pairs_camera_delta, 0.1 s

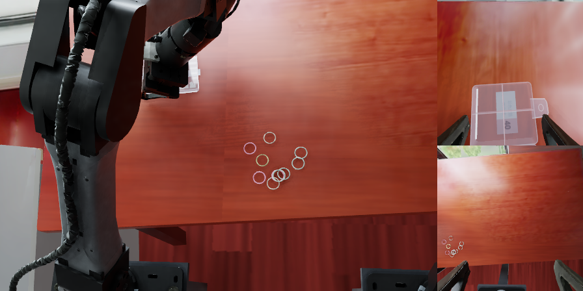R 318 -135 431, 12 -17 98, 99 -1 -12, 93. L -122 -123 800, -54 27 80, -1 -95 31, 80. Camera 724, -13 -30 -94

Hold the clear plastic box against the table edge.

L: position x=+0 y=+2 z=+2 rotation rx=+0.0 ry=+0.4 rz=-0.1 grip=-5
